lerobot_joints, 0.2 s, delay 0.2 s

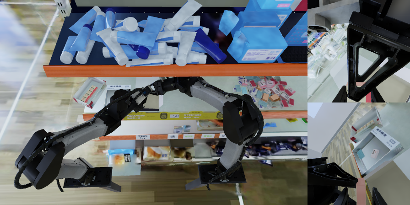R joints 28 107 77 -10 -53 13, 352 35 130, 2 92 -39, 68 -30 -67, 35. L joints -39 80 40 21 -2 28, 338 48 131, 76 -56 -32, -65 -61 -46, 34. Camera -111 25 824, 49 -3 -87, -3 -100 1
{"right_j1.pos": 28.4, "right_j2.pos": 107.3, "right_j3.pos": 77.4, "right_j4.pos": -10.2, "right_j5.pos": -53.1, "right_j6.pos": 13.0, "right_grip.pos": 37, "left_j1.pos": -38.7, "left_j2.pos": 79.8, "left_j3.pos": 39.7, "left_j4.pos": 21.1, "left_j5.pos": -1.9, "left_j6.pos": 28.2, "left_grip.pos": 37}

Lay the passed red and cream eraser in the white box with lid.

{"right_j1.pos": 28.2, "right_j2.pos": 107.2, "right_j3.pos": 77.3, "right_j4.pos": -10.3, "right_j5.pos": -53.2, "right_j6.pos": 12.9, "right_grip.pos": 4, "left_j1.pos": -38.7, "left_j2.pos": 79.8, "left_j3.pos": 39.7, "left_j4.pos": 21.1, "left_j5.pos": -1.8, "left_j6.pos": 28.1, "left_grip.pos": 13}
